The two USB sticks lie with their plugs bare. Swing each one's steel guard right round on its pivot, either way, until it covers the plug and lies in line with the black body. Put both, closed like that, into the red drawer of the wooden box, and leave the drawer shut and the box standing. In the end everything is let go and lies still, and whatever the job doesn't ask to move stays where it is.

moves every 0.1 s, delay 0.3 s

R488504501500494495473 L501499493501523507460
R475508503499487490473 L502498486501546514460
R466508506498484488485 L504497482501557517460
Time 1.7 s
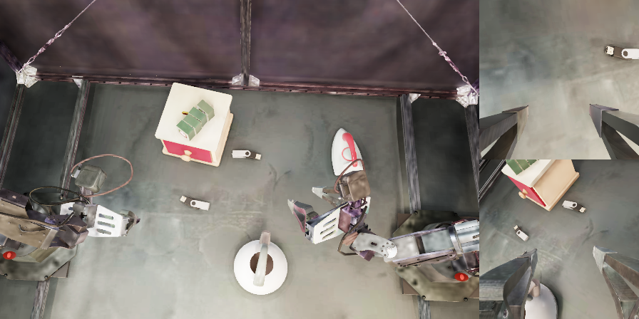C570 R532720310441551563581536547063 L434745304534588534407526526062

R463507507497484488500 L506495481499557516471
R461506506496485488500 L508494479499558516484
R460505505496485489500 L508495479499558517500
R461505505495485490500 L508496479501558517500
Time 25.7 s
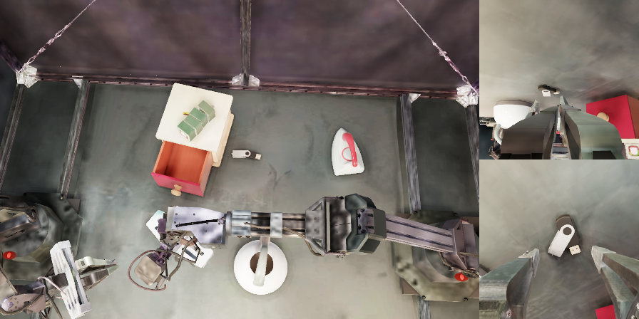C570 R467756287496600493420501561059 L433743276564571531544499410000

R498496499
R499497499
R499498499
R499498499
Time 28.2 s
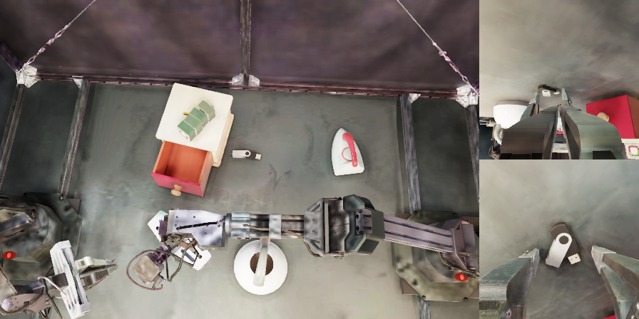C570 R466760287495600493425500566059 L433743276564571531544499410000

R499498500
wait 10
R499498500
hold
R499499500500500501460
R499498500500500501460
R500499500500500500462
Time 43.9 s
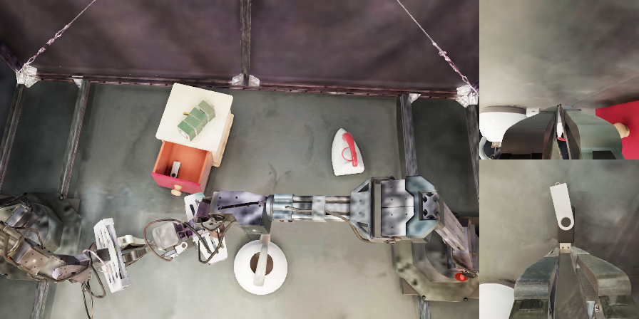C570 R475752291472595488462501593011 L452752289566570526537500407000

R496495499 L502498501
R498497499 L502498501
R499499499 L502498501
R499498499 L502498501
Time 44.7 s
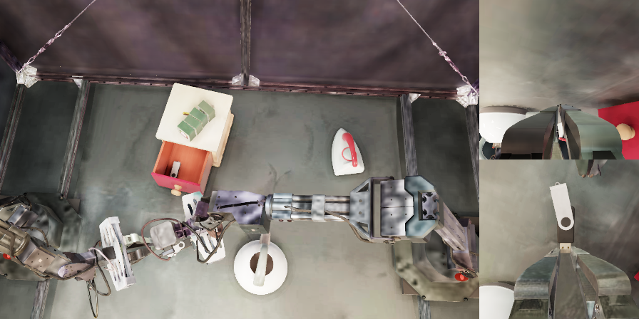C570 R473751291470595488462500593011 L454752289567570525536499407000

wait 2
L512501493
L524501487
L520501481
L510501477
L510501477
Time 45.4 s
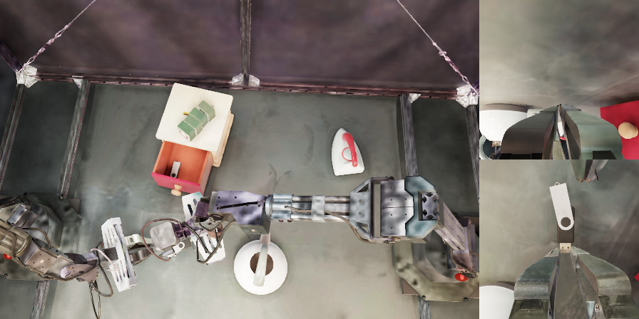C570 R473751291470595488462500593011 L456752287567570525537499407000

L514502479
L519501488
L520501494
L518501501
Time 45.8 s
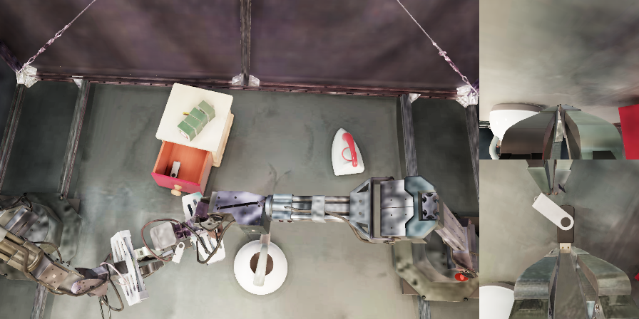C570 R473751291470595488462500593011 L461752281567570526537499407000

L517500506
L511500507
L506500507
L502501504
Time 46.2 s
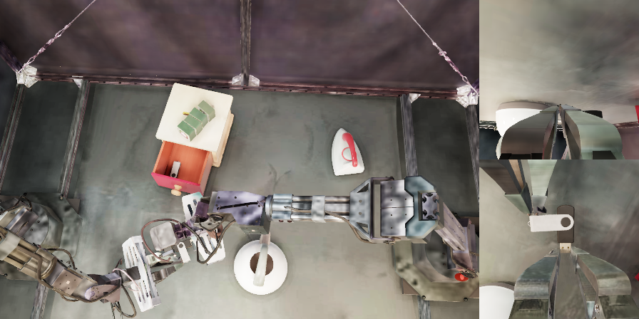C570 R473751291470595488462500593011 L468752279567570526537499407000

hold
L499501501
hold
L477497491
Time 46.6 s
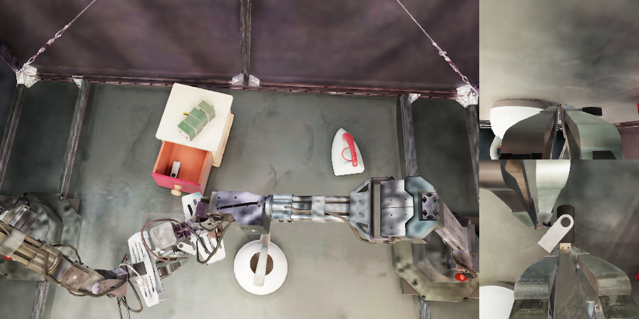C570 R473751291470595488462500593011 L470752281567570526537499407000

L456492483
R499517501 L441486482
R500535501 L436484489
R502537501 L435483498
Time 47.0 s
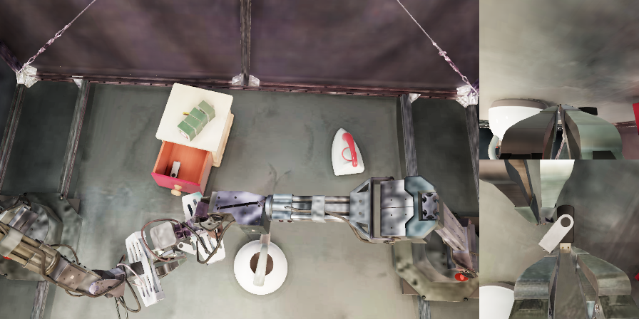C570 R473750291470595488462500593011 L466752280566570526538499408000

R506530500 L434484501
R506518499 L456491502
R506515500500499497490 L478498503
R506514500500500497490 L493502505
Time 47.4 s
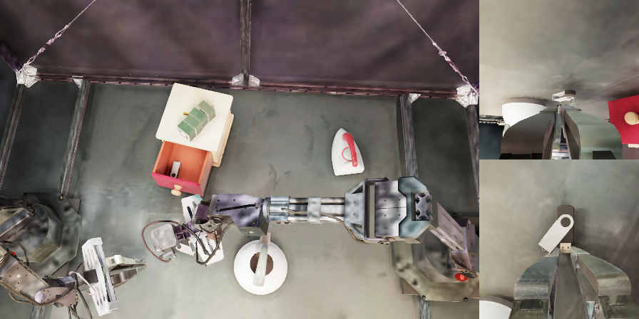C570 R471756291468594488462499593011 L445745276567570525537498407000

R506513499500500497490 L497502503
R506512500500500497514 L498503502
R506512500500500497508 L498503502
R505510500 L499502501
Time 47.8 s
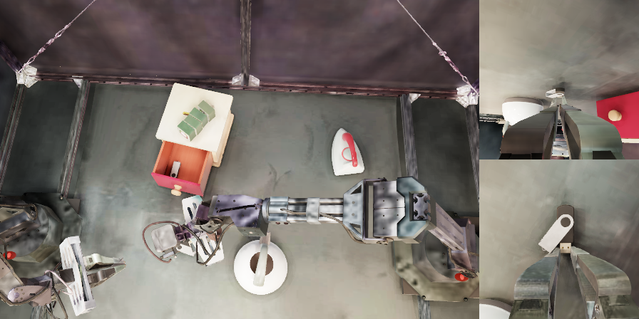C570 R471757291468594488462499593011 L437743277567570525537497407000

R504507500
R504507499
R504507500
R503492500
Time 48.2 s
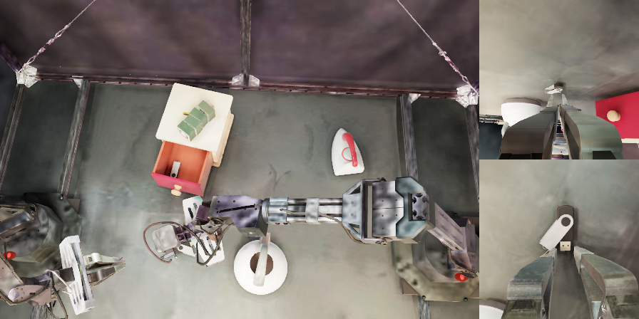C570 R472758291468594488462499593019 L437743277567570525537498407000

R503479500
R502479500
R495478500
R490480499501509500540
R487482497502517495540
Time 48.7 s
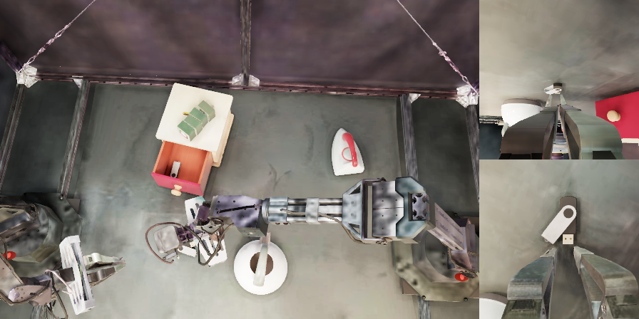C570 R475759291473595487462501592019 L437743277567570526537499407000

R485486494503521492527
R487493492503521490507
R487493493503521490500
R488493494503522489500
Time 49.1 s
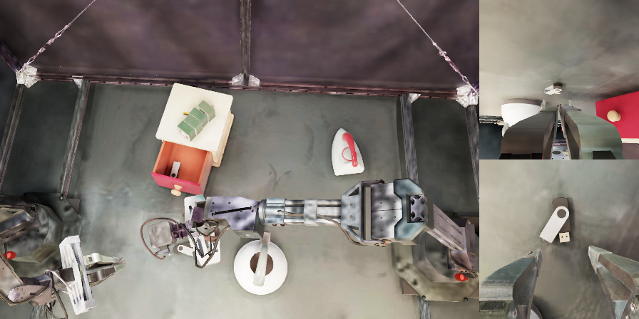C570 R473756291477597492476502597055 L437743277567570525537499407000

R491493496503514494500
R493491497502505499500
R494490499
R494490499
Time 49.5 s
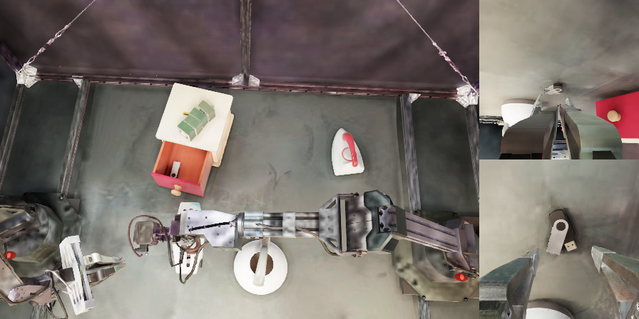C570 R471757289491600499504501600059 L437743277567570525537499407000

R494490499
R495491499
R496493499
R496494499
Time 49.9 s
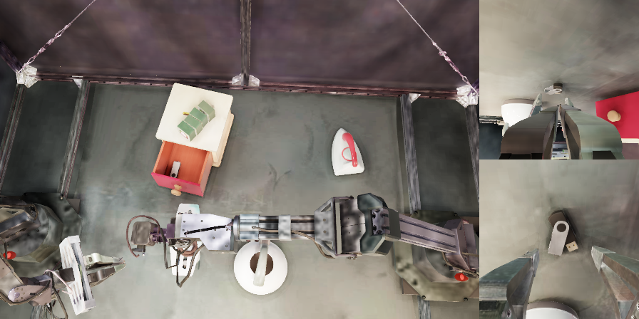C570 R470757289493600500506500600059 L437743277567570525537499407000

R497494499
R499496500
R500497499
R500497500
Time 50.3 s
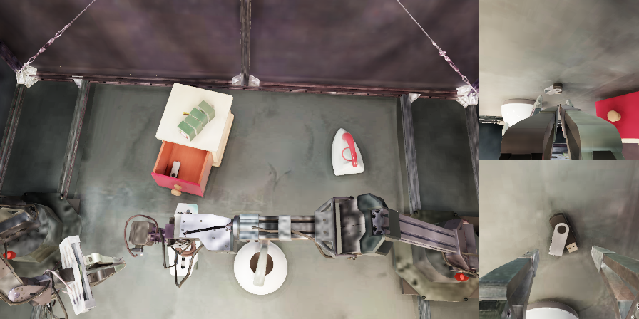C570 R469755288492600501506500600059 L437743277567570525537499407000

R500497500
R500497500
R500497500
hold
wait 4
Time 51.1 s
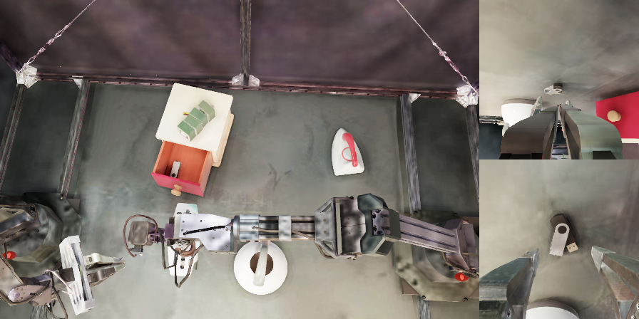C570 R469755288491600501506500600059 L437743277567570525537499407000

hold
R499510499500495500500
R498520499500491500500
R499521499499493499500
R501520499499497498500
R503518500
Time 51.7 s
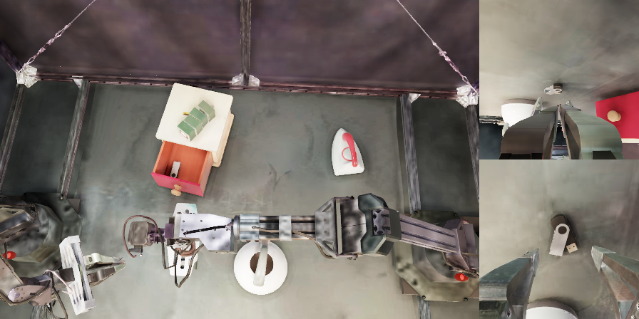C570 R469755288490600501503500600059 L437743277567570525537499407000

R503515501
R503514501
R503513501
R503514501
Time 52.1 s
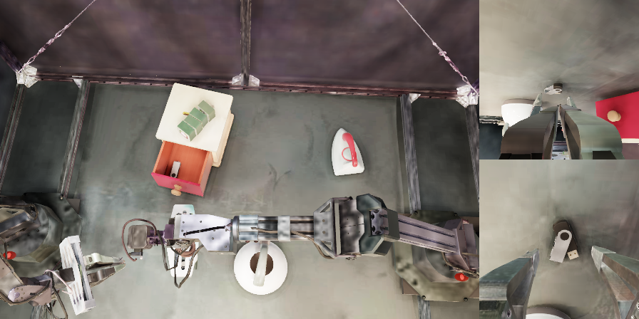C570 R468756288489599500499500600059 L437743277567570525537499407000

R502510501
R502506501
R501503500
R501502502
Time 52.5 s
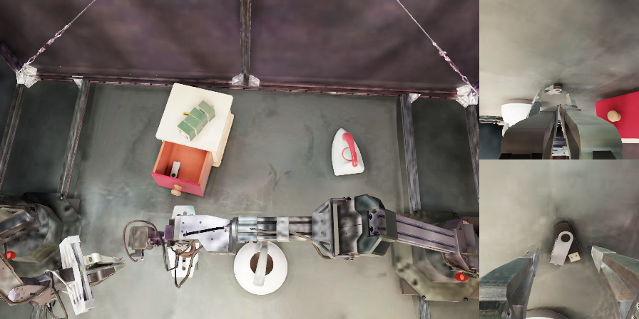C570 R468759288491600500499500600059 L437743277567570525537499407000

hold
hold
hold
hold
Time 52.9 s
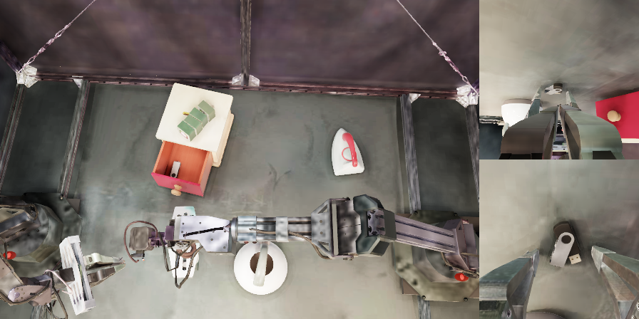C570 R468760288491600500499500600059 L437743277567570525537499407000

hold
R500500500500500500460
R500500500500500500460
R500500500500500500462
R500500501500500500481
R500500501500500500490
R500500500500500500490
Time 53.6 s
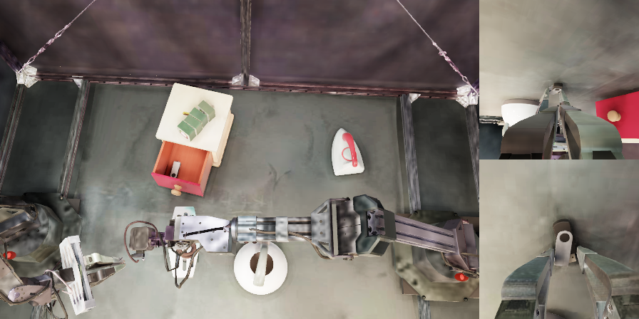C570 R469760288491600500499500600022 L437743277567570525537499407000

R500500500500500500490
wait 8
R500480502501496500490
R500460505502491501490
R498445513504479503490
R494436520506469505490
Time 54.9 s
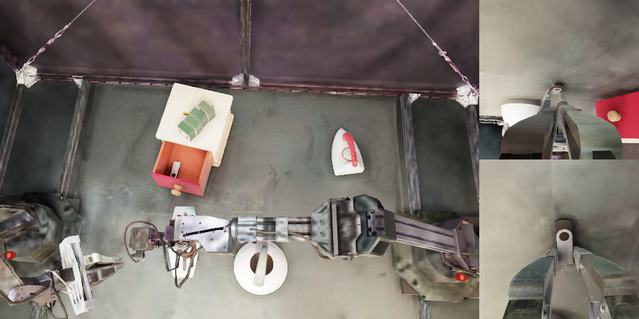C570 R469760288492600500498500600018 L437743277567570525537499407000

R493434524507464506490
R495436525507464507490
R496439525507464507490
R496441527507464507490
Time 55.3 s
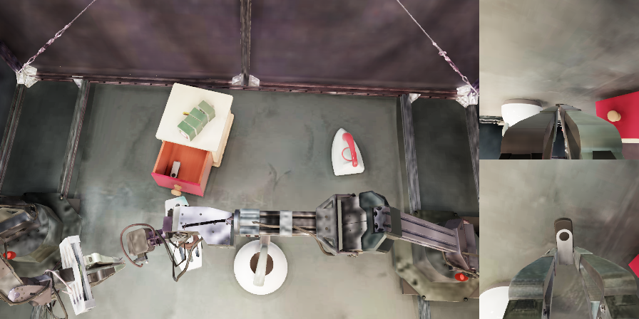C570 R470748292493600502467496594018 L437743277567570525537499407000

R496456537506469506490
R497469547505473505490
R498481557505477505490
R498489562504478505490
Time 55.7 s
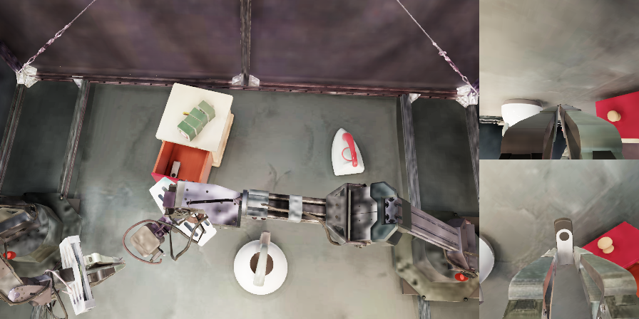C570 R469733301487599505428488568018 L437743277567570525537499407000

R498495563504478504490
R498499561504478504490
R498499538502487502490
R498497515501495502490
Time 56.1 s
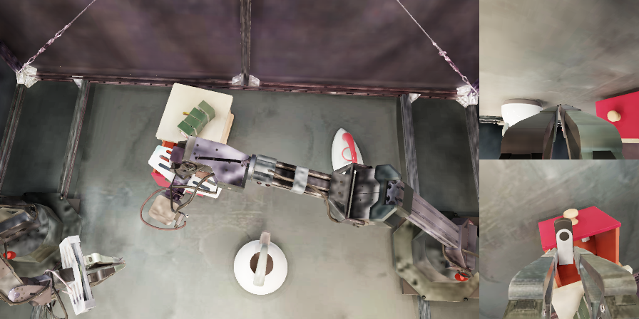C570 R469728321482598505410481540018 L437743277567570525537499407000

R497496498
R496496493
R497495492
R497495493
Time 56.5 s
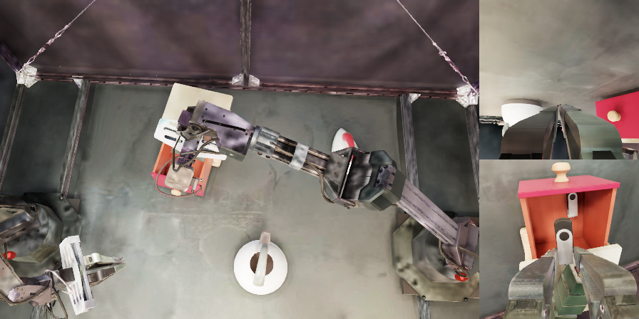C570 R470729336480598506406479526018 L437743277567570525537499407000

R498495494
R499495497
R499495499
R499496500
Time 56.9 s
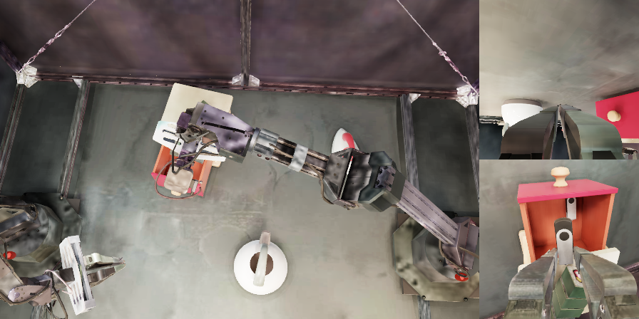C570 R470729334479598505405479525018 L437743277567570525537499407000

R499495500
R499496500
R499496500
R499496500
R500497500
R500498500
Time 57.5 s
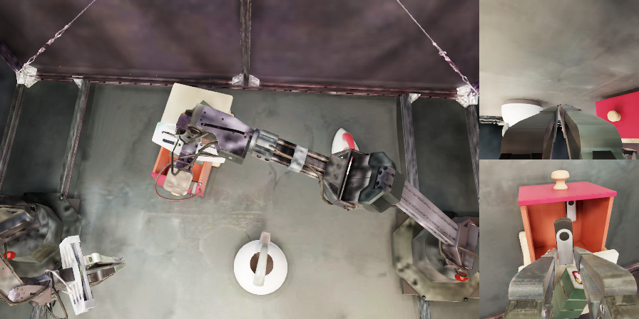C570 R469729334479598505405479524018 L437743277567570525537499407000

hold
hold
R501502500
hold
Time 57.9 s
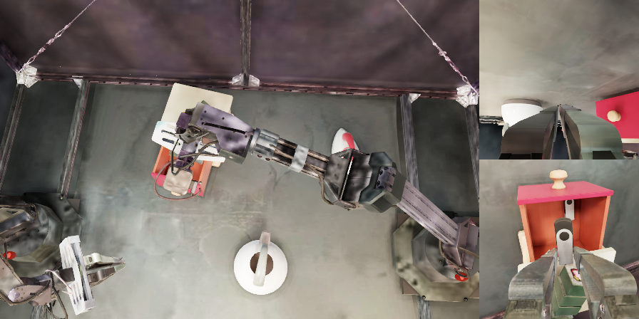C570 R469728334478598505406478524018 L437743277567570525537499407000

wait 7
R499505500
R497508501
R495521502500500499490
R494533501
